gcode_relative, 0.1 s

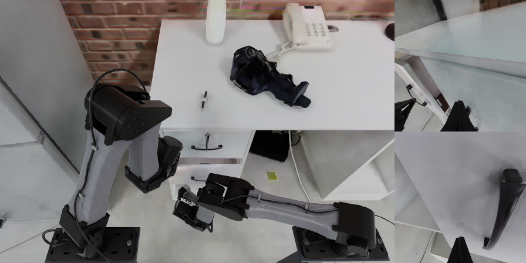R 296 -9 46, 92 -30 -26, 25 -9 96, 0. L 319 129 295, 77 -16 -62, 58 -22 78, 0. Camera -126 58 1002, 60 -1 -80, -1 -100 1

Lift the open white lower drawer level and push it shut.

T1 G91 G1 X-0.3 Y-0.1 Z0.2 A-0.2 B0.0 C0.1 S0.0
